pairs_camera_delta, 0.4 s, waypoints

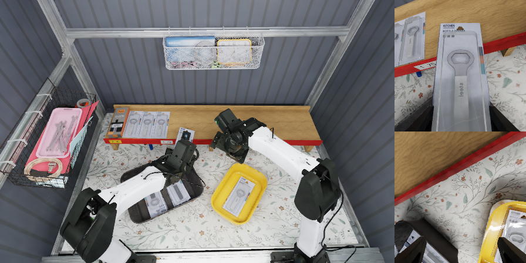R 115 82 885, -12 34 93, 87 49 -7, 86. L -69 98 891, 0 -16 99, 96 28 5, 67. Camera 902, -1 -62 -78

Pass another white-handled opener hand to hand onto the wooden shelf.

R: position x=+35 y=+16 z=+9 rotation rx=-3.1 ry=+4.3 rz=-1.8 grip=+1 | L: position x=-2 y=-62 z=+25 rotation rx=-0.3 ry=+2.9 rz=-6.5 grip=-13
